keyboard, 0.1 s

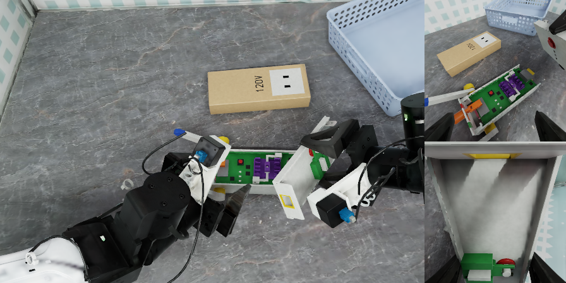R 113 584 270, -75 54 37, -32 -80 51, 72. L -41 593 255, 52 48 70, 79 4 -61, 91. Camera 713, -8 88 47, 100 9 0

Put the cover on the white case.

R> a1 r9 s4 i3 q2 j2 x10 L> d7 r2 s1 i1 e4 j1
